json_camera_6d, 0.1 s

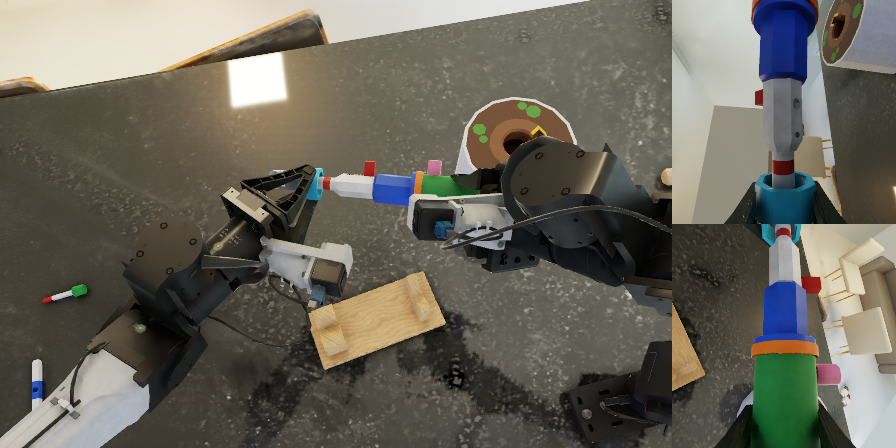R 131 -28 607, -49 -26 83, 7 -96 -27, 40. L -31 -44 639, 66 -66 37, 10 56 82, 34. Camera 844, -8 -38 -92
{"right": {"position": [0.131, -0.028, 0.607], "rotation": [-0.867, 0.076, -0.493, 0.067, -0.961, -0.267], "gripper": 0.040}, "left": {"position": [-0.031, -0.044, 0.639], "rotation": [0.749, 0.499, -0.435, 0.100, 0.565, 0.819], "gripper": 0.034}}

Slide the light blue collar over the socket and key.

{"right": {"position": [0.131, -0.028, 0.607], "rotation": [-0.866, 0.074, -0.494, 0.070, -0.961, -0.266], "gripper": 0.000}, "left": {"position": [-0.024, -0.045, 0.637], "rotation": [0.752, 0.494, -0.437, 0.108, 0.562, 0.820], "gripper": 0.000}}
